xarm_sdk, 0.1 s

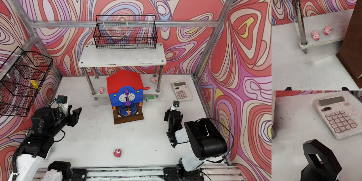R 359 -304 73, 91 -21 -37, -22 -98 1, 28. L 263 248 255, 88 -24 -42, -26 -97 0, 50. Camera -123 -58 873, 63 -1 -78, -2 -100 -1
right.set_servo_cartesian([359.4, -304.1, 73.1, 177.9, -68.4, -10.7])
right.set_gripper_position(277)
left.set_servo_cartesian([263.4, 248.1, 255.4, 179.4, -65.2, -14.4])
left.set_gripper_position(492)

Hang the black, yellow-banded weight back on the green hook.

right.set_servo_cartesian([347.7, -247.7, 94.7, 177.6, -70.4, 12.3])
right.set_gripper_position(0)
left.set_gripper_position(499)
